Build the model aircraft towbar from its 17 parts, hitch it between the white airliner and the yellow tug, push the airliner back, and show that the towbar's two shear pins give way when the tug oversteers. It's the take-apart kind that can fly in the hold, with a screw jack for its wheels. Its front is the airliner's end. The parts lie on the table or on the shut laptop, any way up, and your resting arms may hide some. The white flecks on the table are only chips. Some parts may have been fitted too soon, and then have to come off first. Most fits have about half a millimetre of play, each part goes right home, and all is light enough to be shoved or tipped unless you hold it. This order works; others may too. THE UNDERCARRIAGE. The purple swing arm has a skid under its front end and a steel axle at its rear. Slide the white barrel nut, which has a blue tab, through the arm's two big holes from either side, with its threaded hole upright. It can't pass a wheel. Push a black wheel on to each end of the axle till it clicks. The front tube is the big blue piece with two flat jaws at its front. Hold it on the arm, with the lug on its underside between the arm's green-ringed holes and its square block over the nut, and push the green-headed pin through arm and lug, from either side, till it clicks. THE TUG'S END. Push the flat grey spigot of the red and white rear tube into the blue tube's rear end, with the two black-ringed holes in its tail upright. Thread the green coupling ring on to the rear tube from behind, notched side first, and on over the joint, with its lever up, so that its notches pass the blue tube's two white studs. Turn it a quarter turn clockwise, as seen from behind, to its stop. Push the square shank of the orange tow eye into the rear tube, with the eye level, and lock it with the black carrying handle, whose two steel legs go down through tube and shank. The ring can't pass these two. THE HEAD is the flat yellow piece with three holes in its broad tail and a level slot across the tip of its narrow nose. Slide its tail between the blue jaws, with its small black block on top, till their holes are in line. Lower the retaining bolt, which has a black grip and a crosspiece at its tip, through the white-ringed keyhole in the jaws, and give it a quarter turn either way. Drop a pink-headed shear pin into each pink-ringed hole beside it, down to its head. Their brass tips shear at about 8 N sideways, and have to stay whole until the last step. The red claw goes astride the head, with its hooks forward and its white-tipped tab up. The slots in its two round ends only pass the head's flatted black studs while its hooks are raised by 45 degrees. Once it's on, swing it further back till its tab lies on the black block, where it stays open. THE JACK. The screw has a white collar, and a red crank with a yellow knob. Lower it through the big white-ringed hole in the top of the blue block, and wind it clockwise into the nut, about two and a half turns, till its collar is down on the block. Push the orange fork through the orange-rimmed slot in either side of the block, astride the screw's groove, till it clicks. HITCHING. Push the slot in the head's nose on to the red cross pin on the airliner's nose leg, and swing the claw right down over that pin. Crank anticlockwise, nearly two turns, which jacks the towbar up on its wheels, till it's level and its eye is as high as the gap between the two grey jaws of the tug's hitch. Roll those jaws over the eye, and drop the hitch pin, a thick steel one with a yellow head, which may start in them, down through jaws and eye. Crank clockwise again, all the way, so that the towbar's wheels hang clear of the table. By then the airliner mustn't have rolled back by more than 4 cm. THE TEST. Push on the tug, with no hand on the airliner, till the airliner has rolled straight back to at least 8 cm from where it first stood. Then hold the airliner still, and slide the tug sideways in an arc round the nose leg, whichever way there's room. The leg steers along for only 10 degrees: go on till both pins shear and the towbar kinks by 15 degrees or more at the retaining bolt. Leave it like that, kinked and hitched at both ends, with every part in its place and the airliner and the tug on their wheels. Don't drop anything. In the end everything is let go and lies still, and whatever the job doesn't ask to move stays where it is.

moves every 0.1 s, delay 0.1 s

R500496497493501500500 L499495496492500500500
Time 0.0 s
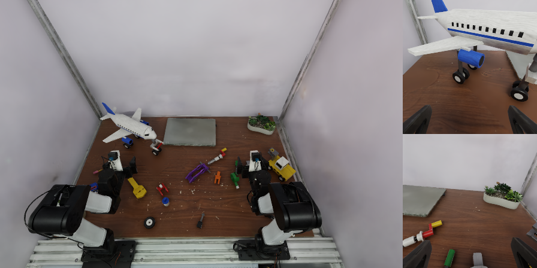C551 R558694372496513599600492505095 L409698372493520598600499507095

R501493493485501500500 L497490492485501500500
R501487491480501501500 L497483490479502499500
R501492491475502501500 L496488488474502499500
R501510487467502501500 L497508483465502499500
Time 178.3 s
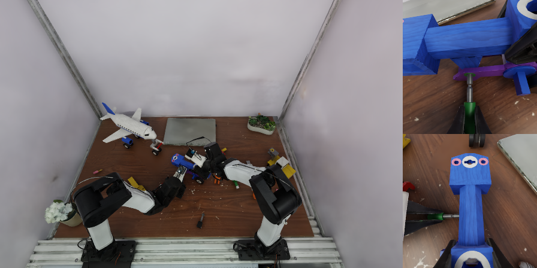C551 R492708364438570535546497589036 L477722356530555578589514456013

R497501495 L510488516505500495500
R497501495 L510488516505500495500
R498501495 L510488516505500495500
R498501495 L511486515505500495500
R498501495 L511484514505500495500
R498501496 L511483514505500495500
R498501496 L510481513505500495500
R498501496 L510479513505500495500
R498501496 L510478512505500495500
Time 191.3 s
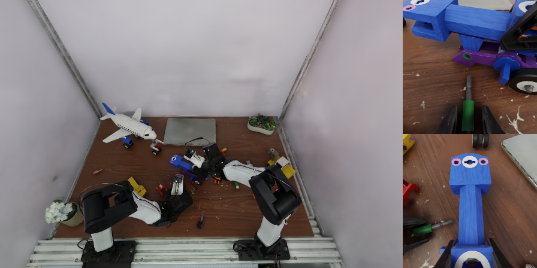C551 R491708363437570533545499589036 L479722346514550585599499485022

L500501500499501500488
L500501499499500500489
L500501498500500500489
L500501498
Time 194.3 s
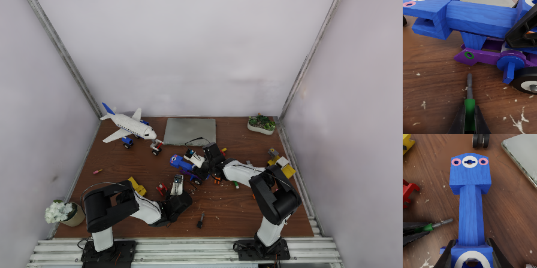C551 R491708363437570533545499589036 L478723346513550586599499485012

L502501499499501500489
L502501499
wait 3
L501494500500502500490
L500488500501504501490
L499486501502508502490
L497484501504512502490
L494484504506512502490
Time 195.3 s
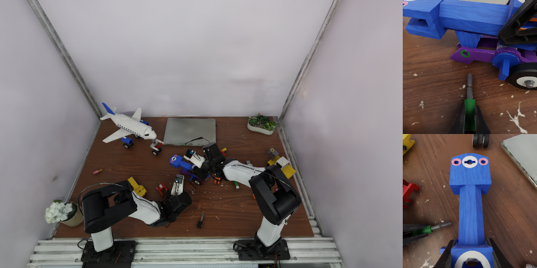C551 R491708363437570533545499589036 L478723345517552584598501480012

L494483505507513502490
L496481506508514502490
L497480506509514502490
L498479506509514501490
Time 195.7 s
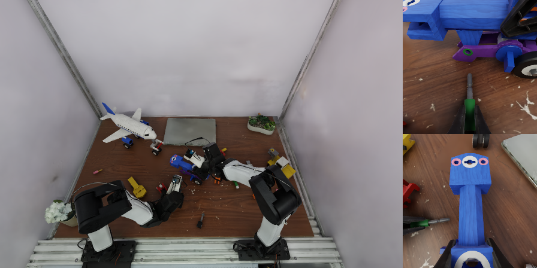C551 R491708363437570533545499589036 L474723345525552582594507466012

L499479506510514500490
L500478508509512500490
L501478510509510499490
L505479512508507498490
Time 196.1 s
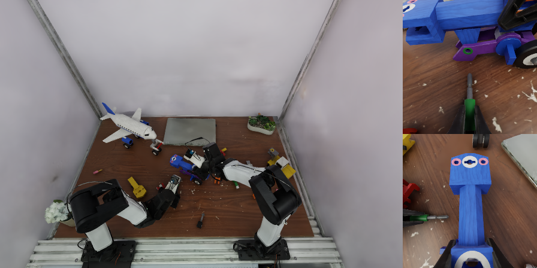C551 R491708363437570533545499589036 L472723346532552579589512456012

L506479513508504497490
L508479513508502496490
L508480515507500495490
L508480514507499495490
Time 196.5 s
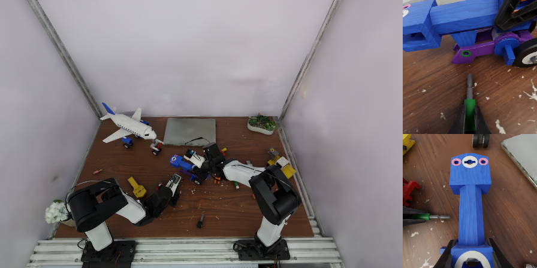C551 R491708363437570533545499589036 L472722347536552578586514452012

L506481513507499495490
L504484510506499496490
L503484509506499496490
L503484509506499496490
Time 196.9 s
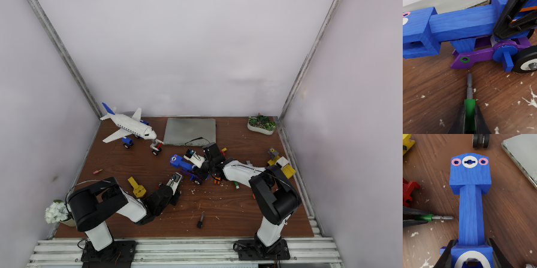C551 R491708363437570533545499589036 L473722348536551578586513451012

L503484509506499496490
L503485508506498496490
L502488506505499496490
L501491504503499498490
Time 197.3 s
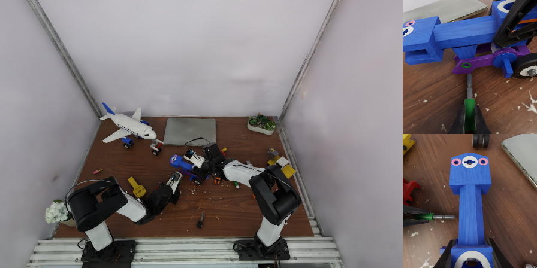C551 R491708363437570533545499589036 L474719350537548580587513452012

L499495503
L498498501
L498499501
hold
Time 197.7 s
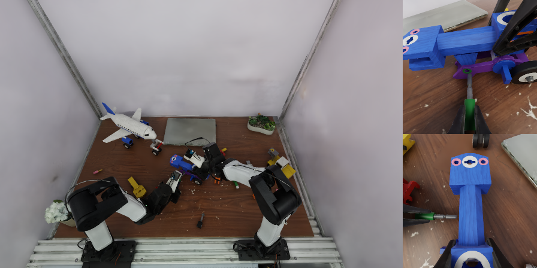C551 R491708363437570533545499589036 L474718350538545581587513452012

hold
hold
hold
hold
hold
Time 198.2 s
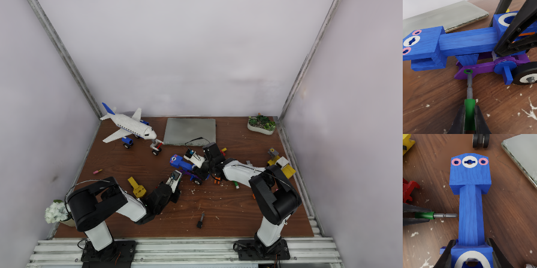C551 R491708363437570533545499589036 L474718351537545581587513453012

hold
hold
hold
hold
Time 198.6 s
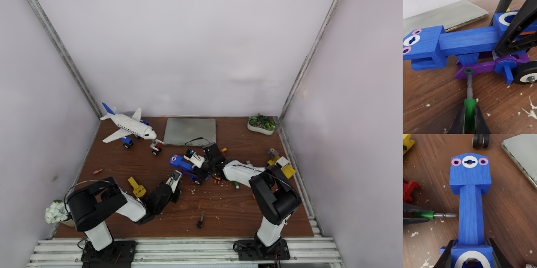C551 R491708363437570533545499589036 L474718351537546581587513453012

hold
L501499500501500501490
L501499500502500503490
L500500500503499504490
L500500500503499505490
L499502501502499505490
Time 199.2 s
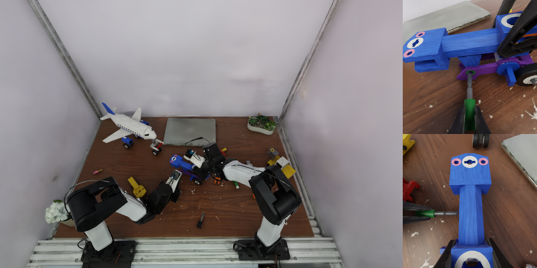C551 R491708363437570533545499589036 L473717351535545582588515454012

L500502502501500504490
L501504500500500503490
L501505499
L501506497
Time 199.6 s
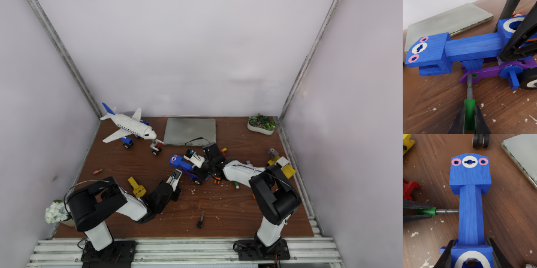C551 R491708363437570533545499589036 L473716353533544584588518456012

L500506497
L501506497
L501505497
L500506498
L500506498
L500505498
L501503498
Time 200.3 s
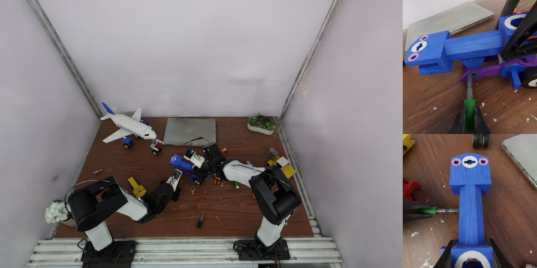C551 R491708363437570533545499589036 L473717352532545583588519456012

hold
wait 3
L500501499
L502501498500501500490
L502501498
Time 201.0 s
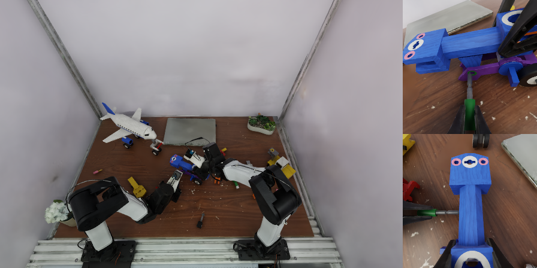C551 R491708363437570533545499589036 L473718352533545583587519455012

L502501498
hold
hold
L501498500
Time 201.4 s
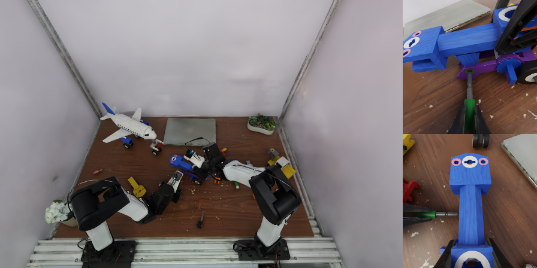C551 R491708363437570533545499589036 L474718351533546583587520455012

L501498500
L501498500
L501498500
L501498501
L500498501
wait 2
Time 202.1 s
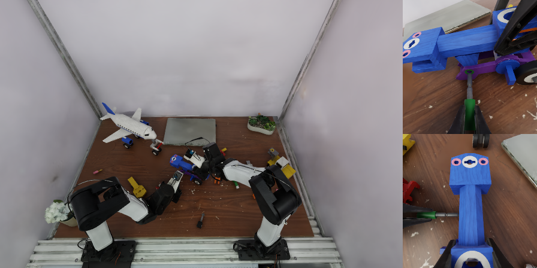C551 R491708363437570533545499589036 L474718351533545583587519454012

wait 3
L500500500
L500500502
L501500502
L502500503
L502500504
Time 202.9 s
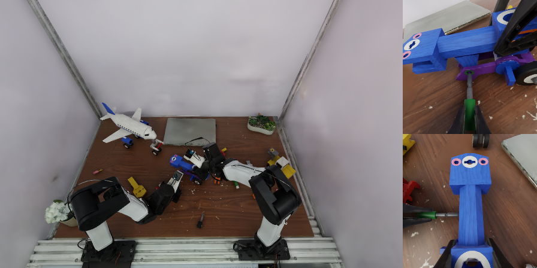C551 R491708363437570533545499589036 L474718352533545583587520454012

L502500504
L503500505
L503500505
L503501505
L502501504
L502501503
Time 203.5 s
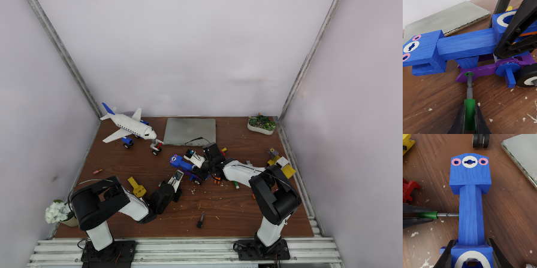C551 R491708363437570533545499589036 L474718352533545583587520454012

L502500503
L502500503
L502500503
L501500502
hold
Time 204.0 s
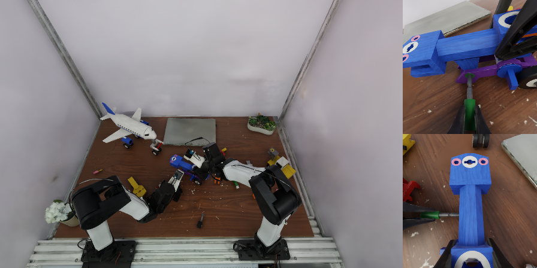C551 R491708363437570533545499589036 L475718353534545583587519454012

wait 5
L500500500
L501500501
hold
L501500502
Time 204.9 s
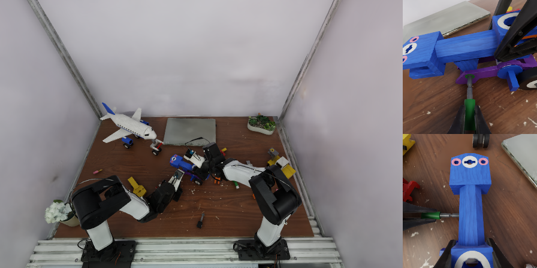C551 R491708363437570533545499589036 L475718353534545583587519454012

L501500503
L501501503
L502501504
L502501504
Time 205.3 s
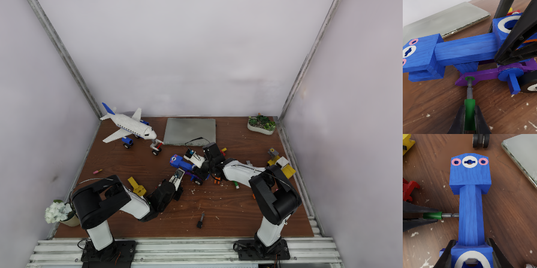C551 R491708363437570533545499589036 L476718354534545583587519454012

L502500504
L501501504
L501501503
L500501503
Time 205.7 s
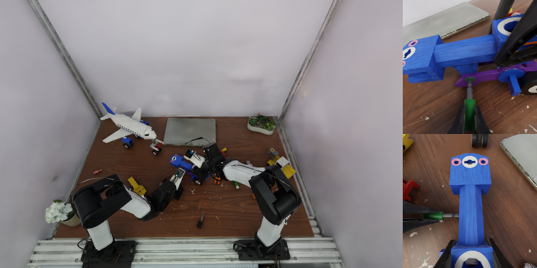C551 R491708363438571534546498589036 L476718354534545583587519454012

R499499499 L500500502
R498499498 L500500502
R498499498 L500501502
R498499498
R499499499
R499499499
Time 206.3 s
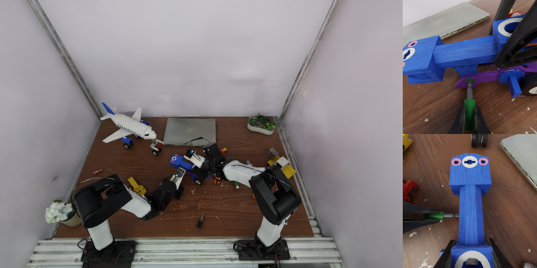C551 R491708363438571534546498589036 L477718355534545583587519454012

R499500498
R499500500
L499501499
L499501498
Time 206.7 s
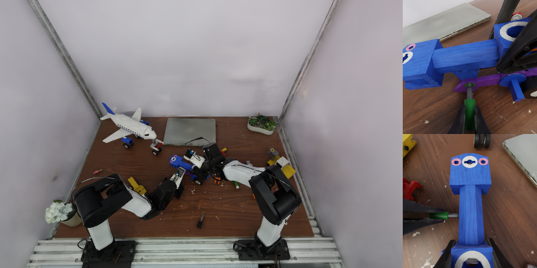C551 R491708362437570532545499589036 L477717356534545583587519454012

L499501498
L499501499
L499501499
L499501499
L499501499
L499501499
L499501499
L499501499
hold
L499501499
hold
L499501499
hold
L500501500
L501501502
L501501503
L502500505
L503500507
L504500508
L505500510
